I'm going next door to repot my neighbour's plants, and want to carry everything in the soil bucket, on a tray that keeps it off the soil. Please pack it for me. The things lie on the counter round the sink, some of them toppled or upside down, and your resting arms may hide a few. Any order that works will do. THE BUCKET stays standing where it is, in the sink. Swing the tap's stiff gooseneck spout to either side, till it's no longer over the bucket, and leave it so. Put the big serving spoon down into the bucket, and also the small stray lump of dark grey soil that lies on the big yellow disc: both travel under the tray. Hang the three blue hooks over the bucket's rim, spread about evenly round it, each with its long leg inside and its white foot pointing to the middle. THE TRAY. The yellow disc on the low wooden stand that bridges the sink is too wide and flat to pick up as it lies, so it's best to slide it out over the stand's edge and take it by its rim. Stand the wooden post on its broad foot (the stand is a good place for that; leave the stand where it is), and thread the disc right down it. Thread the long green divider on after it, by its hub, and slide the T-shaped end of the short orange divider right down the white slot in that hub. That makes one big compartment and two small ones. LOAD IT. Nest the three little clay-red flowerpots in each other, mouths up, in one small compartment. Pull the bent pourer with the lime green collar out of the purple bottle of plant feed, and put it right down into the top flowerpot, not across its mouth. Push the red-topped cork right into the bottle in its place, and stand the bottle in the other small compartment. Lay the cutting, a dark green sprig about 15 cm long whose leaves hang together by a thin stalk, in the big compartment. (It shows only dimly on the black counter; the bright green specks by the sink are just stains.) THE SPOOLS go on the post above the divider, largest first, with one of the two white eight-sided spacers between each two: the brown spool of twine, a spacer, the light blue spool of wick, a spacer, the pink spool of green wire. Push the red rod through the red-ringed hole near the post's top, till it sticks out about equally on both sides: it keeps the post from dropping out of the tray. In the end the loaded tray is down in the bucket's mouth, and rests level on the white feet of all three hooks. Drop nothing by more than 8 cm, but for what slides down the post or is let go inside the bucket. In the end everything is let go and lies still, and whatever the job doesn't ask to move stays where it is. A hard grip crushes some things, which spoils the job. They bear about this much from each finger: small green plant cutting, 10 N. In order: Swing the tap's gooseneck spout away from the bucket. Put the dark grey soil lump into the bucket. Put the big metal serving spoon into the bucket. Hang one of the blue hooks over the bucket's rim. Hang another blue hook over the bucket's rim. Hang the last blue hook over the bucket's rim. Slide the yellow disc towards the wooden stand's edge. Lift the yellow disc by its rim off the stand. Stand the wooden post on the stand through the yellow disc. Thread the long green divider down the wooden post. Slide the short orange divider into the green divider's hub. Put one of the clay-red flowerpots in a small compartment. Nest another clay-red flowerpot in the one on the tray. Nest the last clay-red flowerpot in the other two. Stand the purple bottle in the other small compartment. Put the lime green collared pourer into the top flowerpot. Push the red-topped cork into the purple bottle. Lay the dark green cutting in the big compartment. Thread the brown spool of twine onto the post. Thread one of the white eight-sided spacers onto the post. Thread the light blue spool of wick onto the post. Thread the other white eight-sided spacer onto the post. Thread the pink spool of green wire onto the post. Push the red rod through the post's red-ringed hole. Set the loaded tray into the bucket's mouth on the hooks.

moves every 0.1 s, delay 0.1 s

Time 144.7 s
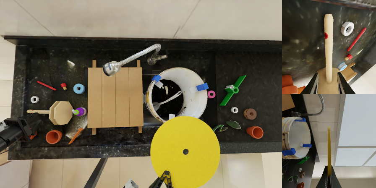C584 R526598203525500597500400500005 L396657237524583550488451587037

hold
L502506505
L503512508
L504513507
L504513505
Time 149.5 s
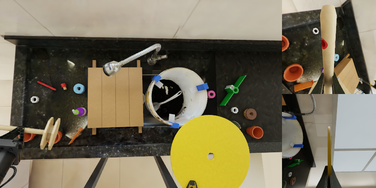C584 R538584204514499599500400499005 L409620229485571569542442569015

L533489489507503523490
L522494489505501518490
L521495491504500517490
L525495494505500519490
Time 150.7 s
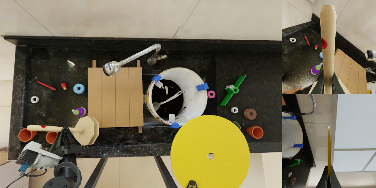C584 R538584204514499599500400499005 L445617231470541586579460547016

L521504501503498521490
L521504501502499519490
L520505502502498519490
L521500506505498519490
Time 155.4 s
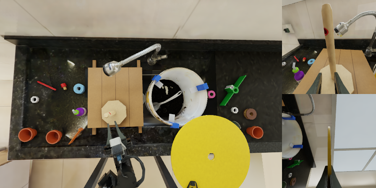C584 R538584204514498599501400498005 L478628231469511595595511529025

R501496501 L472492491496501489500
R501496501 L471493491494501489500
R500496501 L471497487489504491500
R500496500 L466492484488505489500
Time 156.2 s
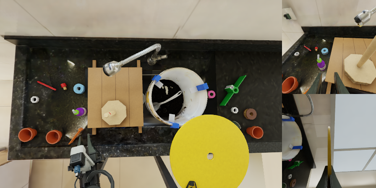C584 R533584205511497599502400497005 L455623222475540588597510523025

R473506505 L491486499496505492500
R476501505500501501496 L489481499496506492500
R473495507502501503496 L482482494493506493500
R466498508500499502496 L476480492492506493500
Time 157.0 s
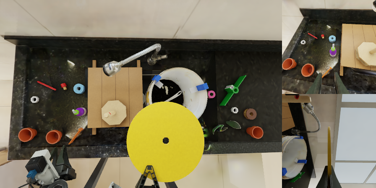C584 R508590212503500600498400500005 L437618214484566573598505517025

R461501508500496501496 L481481493491511494500
R459501508500495501496 L480482493491511494500
R468499506500496501496 L487487498494510495500
R467500506500496501496 L485486498494510497500
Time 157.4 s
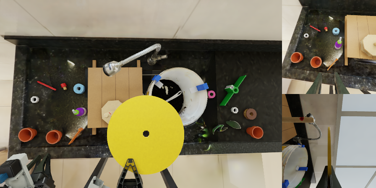C584 R497591216499500600497400500005 L428614210491576564599502511025

R463500508501496502496 L479484495492510497500
R458502509501496502496 L472481495491510498500
R458505511500496500496 L482484501496509499500
R462504511500496500496 L494490505501508500500
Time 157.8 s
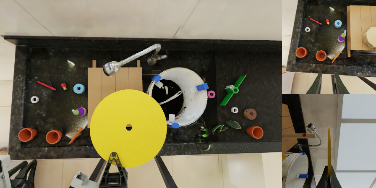C584 R485593220496500600498400500005 L420610207497584554600500506025

R466502510500497501496 L501494504502505500500
R473500508 L500495503502502499500
R478502506 L499496502
R482505504 L499496502
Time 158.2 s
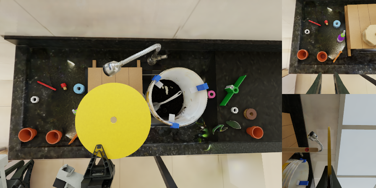C584 R477594224494500600498400500005 L421610207499583555600501501025

R484507503 L498496502
R486506502500498500496 L498497502
R487504501 L499498501
R488503501
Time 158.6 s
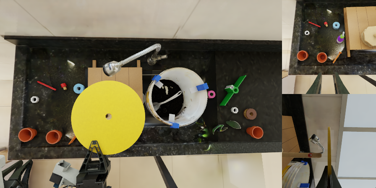C584 R473597225493501600497400500005 L420609208500583556600500501025

R489502501
R492503500
R496503498501499502496
R497502498
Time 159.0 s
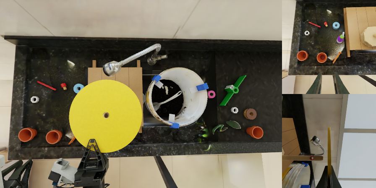C584 R472598226493500600499400500005 L420609208500583556600500501025

R497504497
R497506498
R497506497
R497506497
R497506498
R498506498
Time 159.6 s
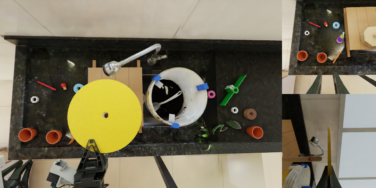C584 R472597226492499600500400499005 L420609208500583556600500501025

R498505498
R499503499
R500502499
hold
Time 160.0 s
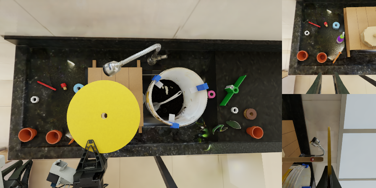C584 R471598225492499600499400499005 L420609208500583556600500501025

hold
R501504499
R501507499
R502510499
R502514498499500500496
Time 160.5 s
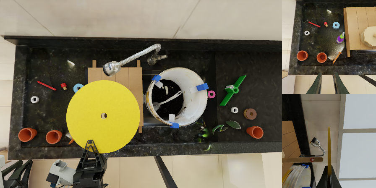C584 R471599225492499600500400499005 L420609208500583556600500501025

R502514498
R502513499
R502513500
R502513500
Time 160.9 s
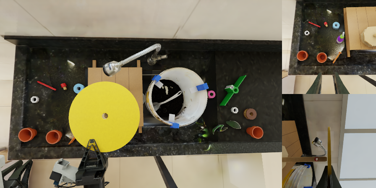C584 R471602225491499600500400499005 L420609208500583556600500501025

R502510500
R503510500499501500496
R503510500
R503510500
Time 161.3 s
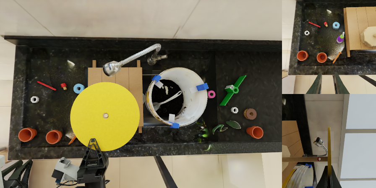C584 R471604225491499600500400499005 L420609208500583556600500501025

R503509500
R502506500
R502504500
R502504500
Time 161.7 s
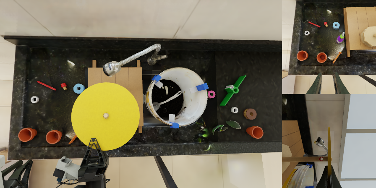C584 R471605225491499600499400499005 L420609208500583556600500501025

R502504500
R502503500
R502502500
hold
hold
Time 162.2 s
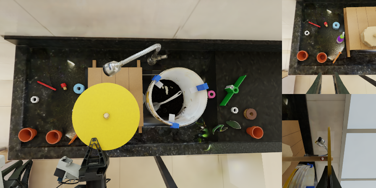C584 R471606225491500600500400500005 L420609208500583556600500501025

hold
R500509500
R500519500
R500529500
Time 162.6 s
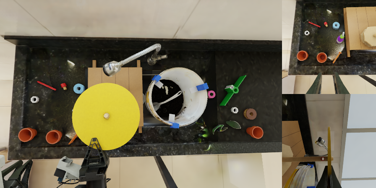C584 R471608225491499600502400499005 L420609208500583556600500501025

R500533500
R500530500
R500528500
R500528500
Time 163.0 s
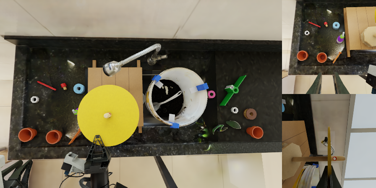C584 R471618225491499600501400499005 L420609208500583556600500501025

R500530500
R498528501500501499496
R496525502500501500496
R495523502501501501496
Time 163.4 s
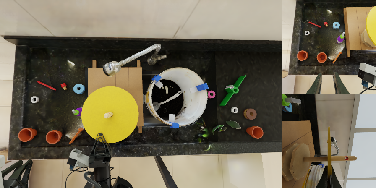C584 R471629225492500600500400500005 L420609208500583556600500501025

R494519503502501503496
R494518503501501502496
R495517502
R495512502
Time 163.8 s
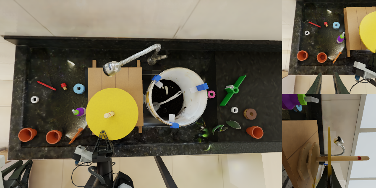C584 R471638225492500600500400500005 L420609208500583556600500501025

R496509502
R496506502501501501496
R496504502
R496503502
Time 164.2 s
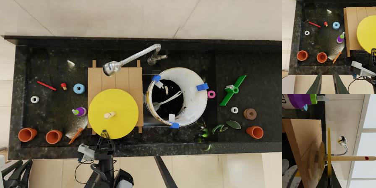C584 R472643225492500600500400500005 L420609208500583556600500501025

R497503502
R497503501501501501496
R497503501
R497501502
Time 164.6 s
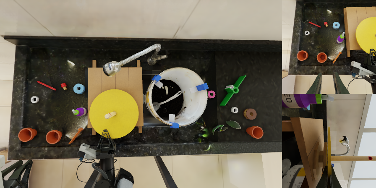C584 R472645224492500600500400500005 L420609208500583556600500501025

R496499502
R496497502
R496496502
R496496502
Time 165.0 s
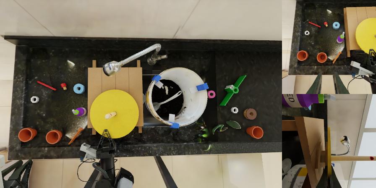C584 R472646224492500600500400500005 L420609208500583556600500501025

R496496502
R496497502
R497498501
R498498500
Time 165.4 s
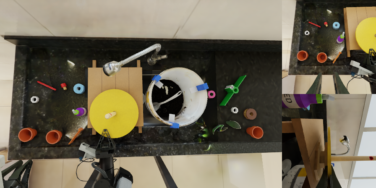C584 R472645225493499600501400499005 L420609208500583556600500501025

R498499500
R498499500
hold
hold
R499500500500499499520
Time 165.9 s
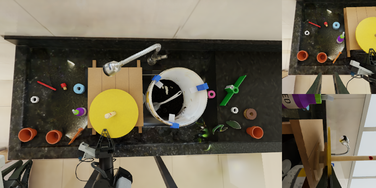C584 R471645225493499600501400499005 L420609208500583556600500501025

R499500500500499499520
R500500500499499499514
hold
hold
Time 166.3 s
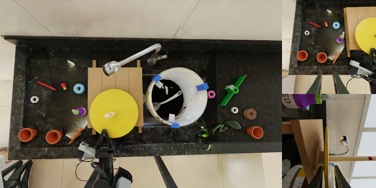C584 R471645225493499600500400499024 L420609208500583556600500501025

hold
hold
R501498500
R502498500
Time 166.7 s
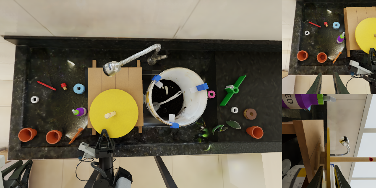C584 R471646225492500600499400500024 L420609208500583556600500501025

R502497500
R502497500
R501497500
hold
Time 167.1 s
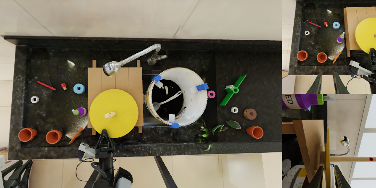C584 R471645225492500600500400500024 L420609208500583556600500501025

hold
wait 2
R504497486501502502500
R508494473501504503500
R508478461500508508500
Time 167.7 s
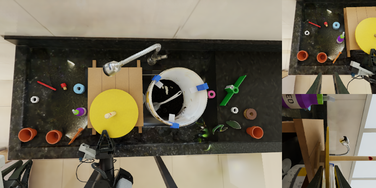C584 R472645221492501600499400501024 L420609208500583556600500501025

R508463458499512513500
R512453464498515518500
R517451470497518522500
R532463486499519523500
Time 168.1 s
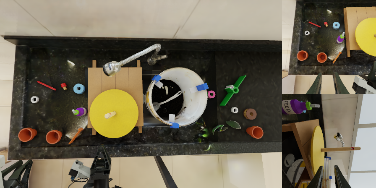C584 R471632208500503600507400503024 L420609208500583556600500501025

R542472496501520525500
R545484503501518520500
R547491505502516519500
R549493507503515521500
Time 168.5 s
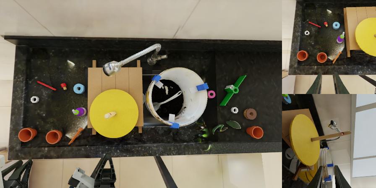C584 R483623207514505599526403501024 L420609208500583556600500501025

R550497507502514519500
R535497505503510516500
R533497507503509519500
R536502509501508517500
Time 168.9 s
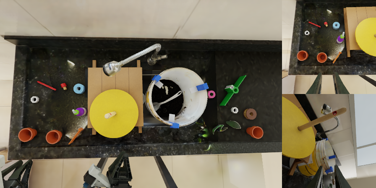C584 R496622208524507597537407498024 L420609208500583556600500501025

R541503512500508518500
R540502513501508519500
R539503512501508518500
R540504511500508516500
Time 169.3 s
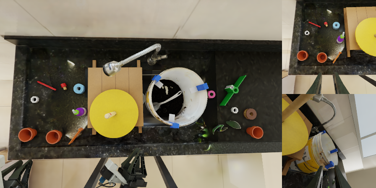C584 R511622212532512594551414493024 L420609208500583556600500501025

R528504508500505512500
R528504508500505512500
R533505509499506511500
R540504511499508512500
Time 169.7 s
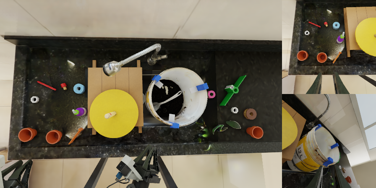C584 R522622214537517592561422489024 L420609208500583556600500501025

R528504508499505509500
R527505508499505509500
R532506509498505509500
R540506511498507510500
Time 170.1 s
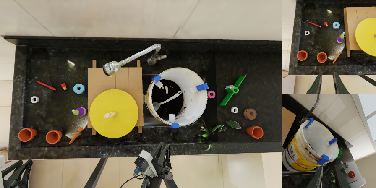C584 R534622217542521588569430484024 L420609208500583556600500501025

R528505508498505508500
R526507510497504508500
R530507513497504510500
R537506516498506511500
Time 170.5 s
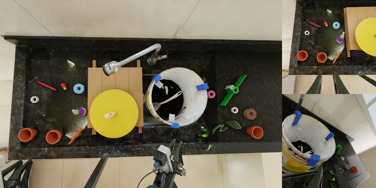C584 R546622219547526584575437478024 L420609208500583556600500501025

R524507512498503509500
R522509514497503509500
R526509517497504510500
R533507522499506512500
